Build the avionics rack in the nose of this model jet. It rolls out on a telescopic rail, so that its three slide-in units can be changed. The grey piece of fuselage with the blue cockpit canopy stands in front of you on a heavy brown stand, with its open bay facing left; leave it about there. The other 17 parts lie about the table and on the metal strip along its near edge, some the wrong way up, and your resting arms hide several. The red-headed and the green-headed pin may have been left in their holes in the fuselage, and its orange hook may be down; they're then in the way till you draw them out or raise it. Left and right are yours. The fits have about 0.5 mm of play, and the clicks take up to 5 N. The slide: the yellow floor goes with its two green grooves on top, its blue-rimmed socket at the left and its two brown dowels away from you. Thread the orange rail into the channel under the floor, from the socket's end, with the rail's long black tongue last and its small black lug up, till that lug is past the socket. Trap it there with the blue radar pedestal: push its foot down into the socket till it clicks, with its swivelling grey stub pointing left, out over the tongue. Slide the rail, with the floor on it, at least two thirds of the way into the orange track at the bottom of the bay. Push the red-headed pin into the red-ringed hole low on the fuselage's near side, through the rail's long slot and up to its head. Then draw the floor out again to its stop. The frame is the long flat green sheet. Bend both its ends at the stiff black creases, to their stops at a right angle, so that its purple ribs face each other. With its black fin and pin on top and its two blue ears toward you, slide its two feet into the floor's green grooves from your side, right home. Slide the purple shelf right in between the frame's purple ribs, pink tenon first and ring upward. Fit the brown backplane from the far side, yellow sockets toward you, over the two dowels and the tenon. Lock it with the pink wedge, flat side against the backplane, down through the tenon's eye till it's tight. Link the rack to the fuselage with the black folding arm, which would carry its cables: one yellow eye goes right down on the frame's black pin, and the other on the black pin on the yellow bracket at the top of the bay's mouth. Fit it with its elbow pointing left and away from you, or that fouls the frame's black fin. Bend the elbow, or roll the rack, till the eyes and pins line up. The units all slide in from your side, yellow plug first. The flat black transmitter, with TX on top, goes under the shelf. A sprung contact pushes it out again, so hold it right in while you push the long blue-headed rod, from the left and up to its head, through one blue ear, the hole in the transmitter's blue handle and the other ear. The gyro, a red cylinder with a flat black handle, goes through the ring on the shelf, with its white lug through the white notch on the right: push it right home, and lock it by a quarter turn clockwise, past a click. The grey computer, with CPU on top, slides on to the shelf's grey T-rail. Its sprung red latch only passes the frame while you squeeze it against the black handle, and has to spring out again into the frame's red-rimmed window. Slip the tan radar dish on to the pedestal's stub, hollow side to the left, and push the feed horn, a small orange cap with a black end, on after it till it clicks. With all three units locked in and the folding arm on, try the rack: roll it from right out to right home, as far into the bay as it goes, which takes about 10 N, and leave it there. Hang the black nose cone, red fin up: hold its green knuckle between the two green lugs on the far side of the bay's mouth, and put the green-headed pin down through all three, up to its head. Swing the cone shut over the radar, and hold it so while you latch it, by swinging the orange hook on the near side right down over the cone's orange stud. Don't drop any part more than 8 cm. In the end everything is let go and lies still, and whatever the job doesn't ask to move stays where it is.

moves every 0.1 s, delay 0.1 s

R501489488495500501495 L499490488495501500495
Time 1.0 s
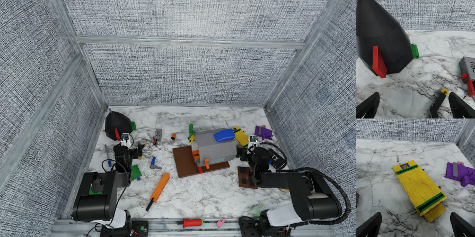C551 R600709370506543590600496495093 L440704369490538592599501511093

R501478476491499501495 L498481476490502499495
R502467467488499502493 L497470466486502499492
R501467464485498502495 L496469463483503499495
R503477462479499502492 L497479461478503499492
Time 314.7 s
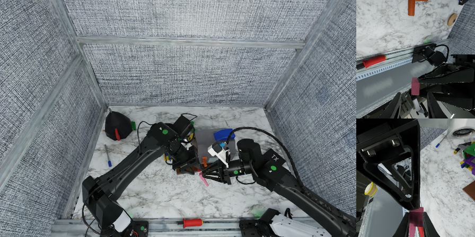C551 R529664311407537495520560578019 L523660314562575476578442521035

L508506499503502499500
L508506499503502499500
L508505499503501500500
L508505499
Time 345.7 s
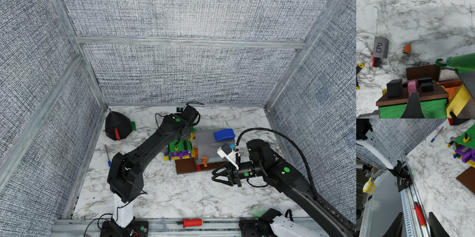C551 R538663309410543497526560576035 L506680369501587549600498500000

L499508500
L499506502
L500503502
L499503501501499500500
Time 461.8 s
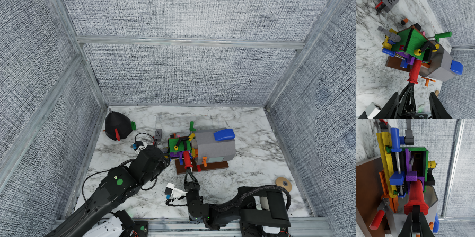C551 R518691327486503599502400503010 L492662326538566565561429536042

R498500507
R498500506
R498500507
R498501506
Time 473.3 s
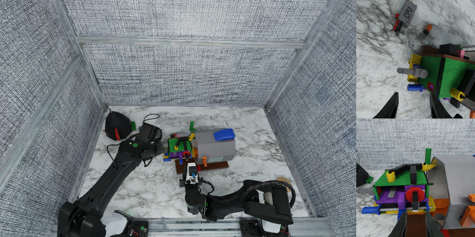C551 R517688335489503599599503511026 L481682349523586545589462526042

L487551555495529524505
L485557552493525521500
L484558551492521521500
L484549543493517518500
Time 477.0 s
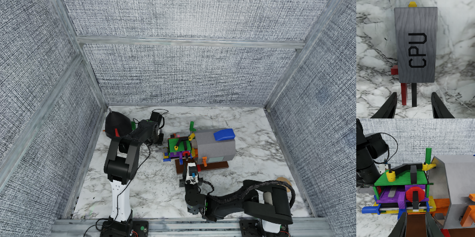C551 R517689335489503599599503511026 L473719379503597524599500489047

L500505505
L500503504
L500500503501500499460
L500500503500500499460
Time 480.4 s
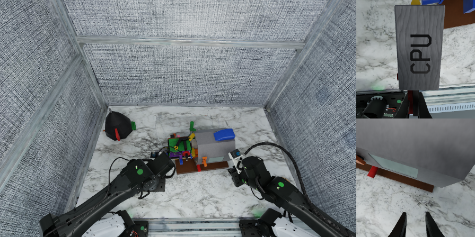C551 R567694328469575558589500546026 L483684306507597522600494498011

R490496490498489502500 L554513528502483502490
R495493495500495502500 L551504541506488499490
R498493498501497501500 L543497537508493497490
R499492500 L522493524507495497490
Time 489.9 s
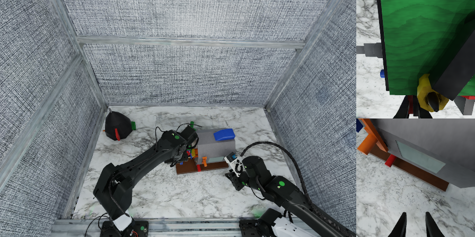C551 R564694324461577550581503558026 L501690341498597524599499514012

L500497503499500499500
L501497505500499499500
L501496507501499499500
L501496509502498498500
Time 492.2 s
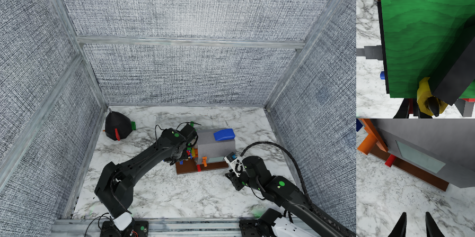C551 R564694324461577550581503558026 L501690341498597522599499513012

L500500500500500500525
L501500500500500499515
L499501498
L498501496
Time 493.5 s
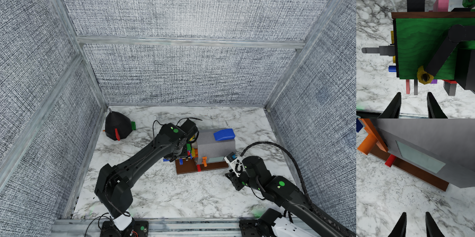C551 R564694324461577550581503558026 L501682341498597523599499513035

L501494495
L502494495
L502494496
L502494497
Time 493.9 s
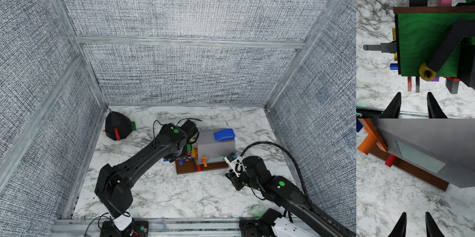C551 R564694324461577550581503558026 L501682340497597522599500513035

L501495499
L501496499
L501498499
hold
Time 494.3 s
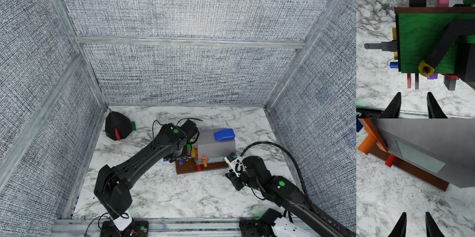C551 R564694324461577550581503558026 L501680339498597523599499514035

hold
hold
L492491499505512496500
L483482498512523491500
L476474497517533487500
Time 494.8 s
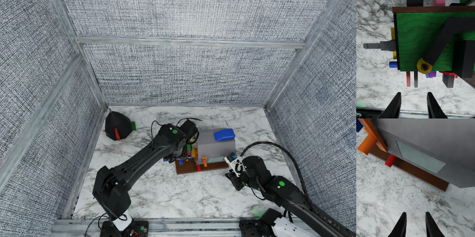C551 R564694324461577550581503558026 L500679338502597524600496509035

L474470501520537485500
L481473506522541485500
L486479507522544486500
L490487508522546486500
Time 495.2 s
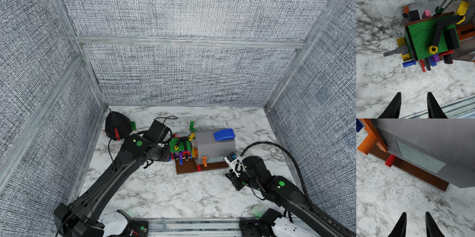C551 R564694324461577550581503558026 L486668336529587539594480474035

L492489509524548486500
L495498511525549485505
L497505513527550484505
L499520519529550482500
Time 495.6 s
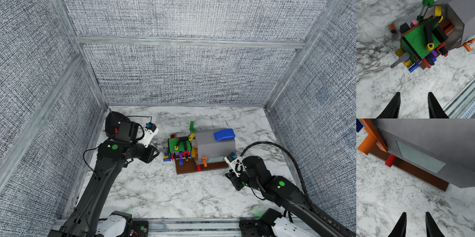C551 R564694324461577550581503558026 L478667338551577539579476443039

L501533524530549481500
L501545527530547481500
L500547528532544480500
L500539524531537481500
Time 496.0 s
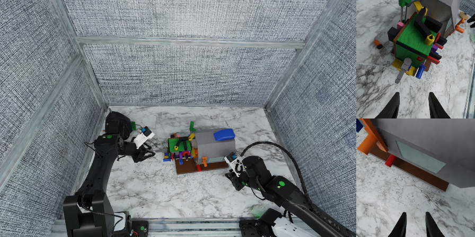C551 R564694324461577550581503558026 L474684347578559521540479411040

L499530520529531483500
L501508513525520487500
L503496506518512489500
L504492498510506491500
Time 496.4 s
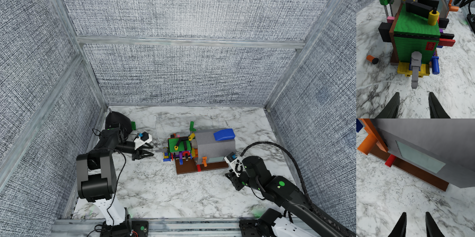C551 R564694324461577550581503558026 L473693353587549511516494401040

L503494499504503492500
L502496499501501493500
L501498500500500493500
L500500500499499494500
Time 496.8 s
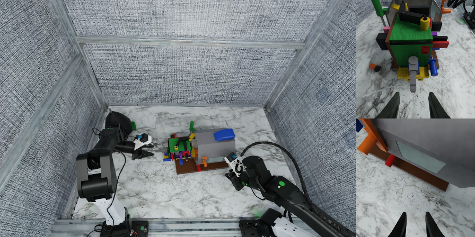C551 R564694324461577550581503558026 L474691352589545511511501401040

L500501500498499496500
hold
L501501498
L500502499
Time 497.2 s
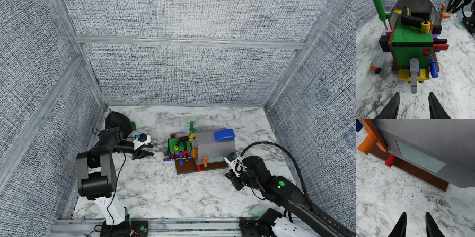C551 R564694324461577550581503558026 L474691353590541511512501401040

L500502499
L500503499
L500502499
L500502499
L500502499
L500502499
L500502499
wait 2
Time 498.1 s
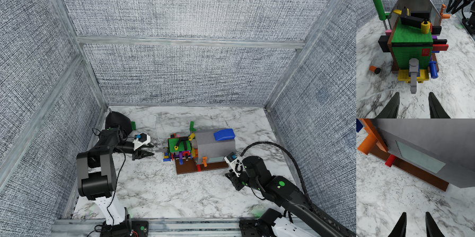C551 R564694324461577550581503558026 L474691353591541511512500401040

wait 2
L503502500
L505503501
L508504501
L509503503
L510503503
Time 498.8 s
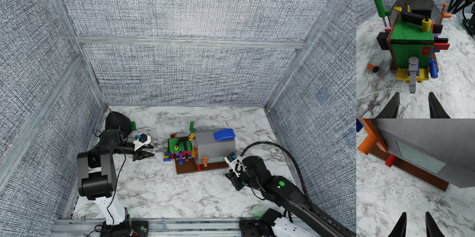C551 R564694324461577550581503558026 L475693352591541511513497401040

L510501504
L510500504503500501500
L510499505504500501500
L510498505504500501500
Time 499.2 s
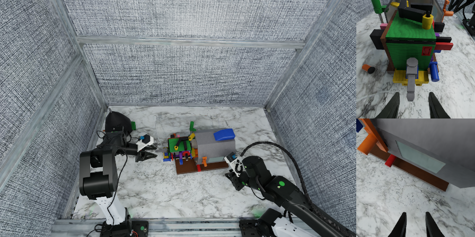C551 R564694324461577550581503558026 L478696352591541510513495401040

L510497505505500501500
L510496505505500501500
L510495505506501501500
L510493505506501501500
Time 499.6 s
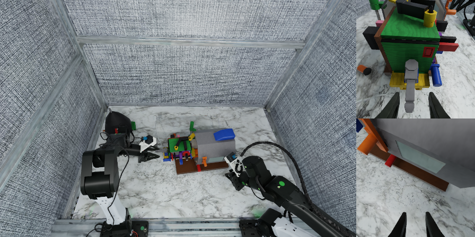C551 R564694324461577550581503558026 L480698353591541509513494401040

L510494505506500501500
L510494505506500501500
L510494505506500501500
L510493507507500501500
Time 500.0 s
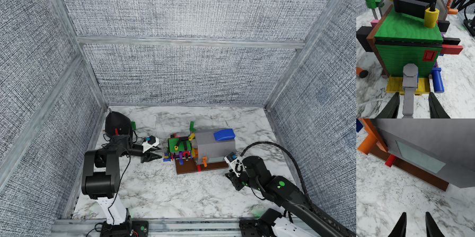C551 R564694324461577550581503558026 L483699353591541509513493401040

L510494506507500501500
L507493506507500501500
L507492506507500501500
L507492506507500502500
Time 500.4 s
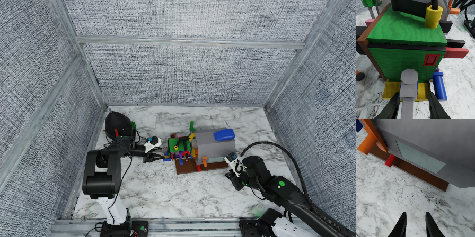C551 R564694324461577550581503558026 L486700353591541509513492401040

L507492505507500502500
L507492505507500502500
L507493506508500502500
L506493506508500502500
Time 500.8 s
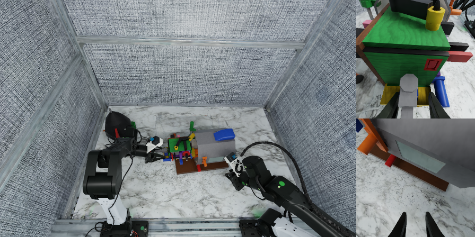C551 R564694324461577550581503558026 L488701353591540509513492401040

L504493506508500502500
L502491506507500502500
L501491506507500502494
L501491506507500502494
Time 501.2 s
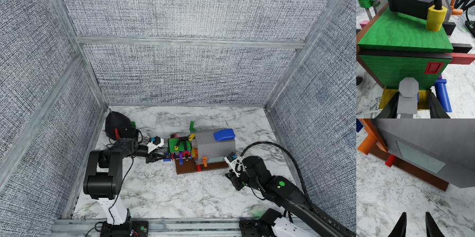C551 R564694324461577550581503558026 L489701353591540509513493401039

L501491505507500502487
L501492505506500502487
L500494504505500502487
L501497502502500501487
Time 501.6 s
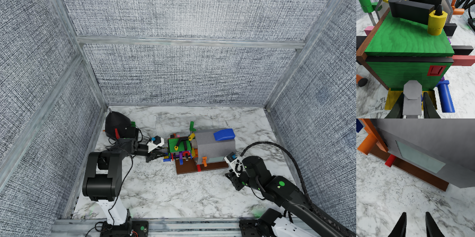C551 R564694324461577550581503558026 L489700354590541511513497401023

L501498501501501500488
L501497501501501500494
L501498501501501499494
L501497501501500499494
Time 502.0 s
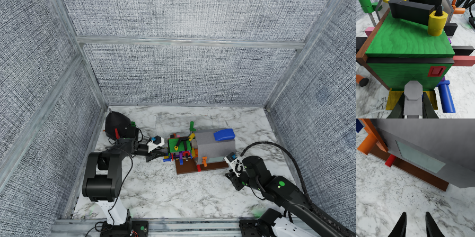C551 R564694324461577550581503558026 L489699354590542511513498401021

L501498501501500499504
L501498501
L501498501
L501498501
L500498501
L500498501
L500498500
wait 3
L498500500500500500500
L496501500499499501500
L494502500499498502500
L492503500498497502500
L491504499498497503500
L489506499497497504500
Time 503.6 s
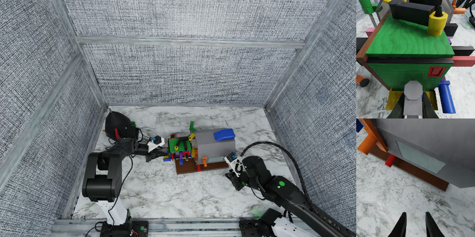C551 R564694324461577550581503558026 L489699355590542512513499401022

L487507499497496504500
L485510498496495505500
L486510499496495505500
L487510499496496505500
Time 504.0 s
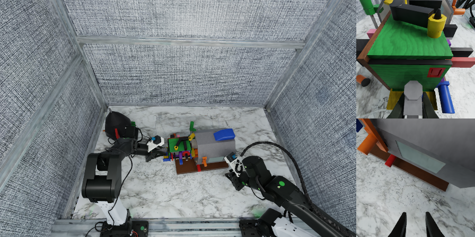C551 R564694324461577550581503558026 L488699354590542512514499401022

L487510499496496505500
L487510499496496505500
L487510499496496505500
L487510499496496505500
L487510499496496505500
L487509499496496505500
L491509499496497504507
L495508498496498503500
L498507497497499503500
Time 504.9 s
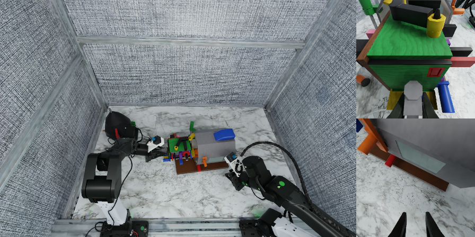C551 R564694324461577550581503558026 L488699354590542512514499401022

L502506496497499502500
L505505497497500502500
L509504497
L511503498498501501500
L513503498
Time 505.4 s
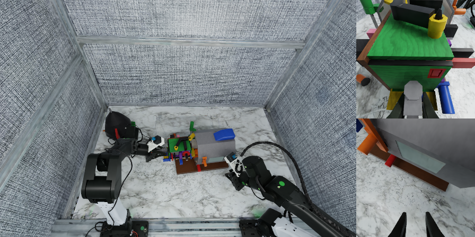C551 R564694324461577550581503558026 L489699354589543512515498401022

L515502498
L517502498
L517502498
L517503498
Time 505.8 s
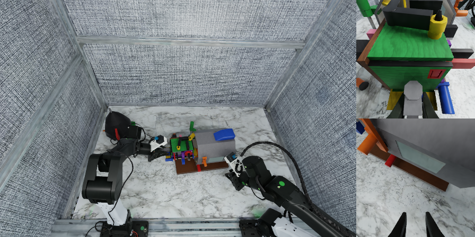C551 R564694324461577550581503558026 L492698355589543512514499401022

L517504498
L517505498
L517506498
L517506498
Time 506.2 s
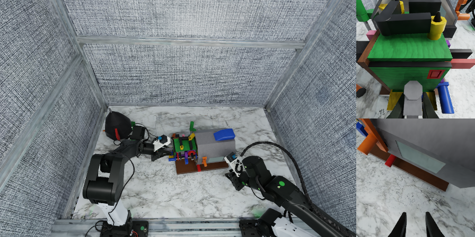C551 R564694324461577550581503558026 L496698355590543512514499401022

L517507498
L517507498
L517508498
L517508498
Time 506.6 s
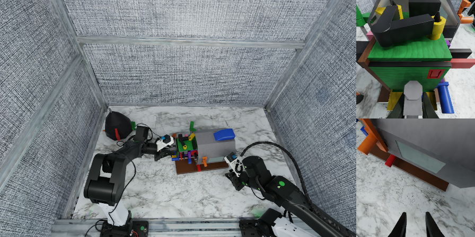C551 R564694324461577550581503558026 L500698356590543512514499401022

L517509498497501501500
L517509498497501501500
L517509499497501501500
L518509499
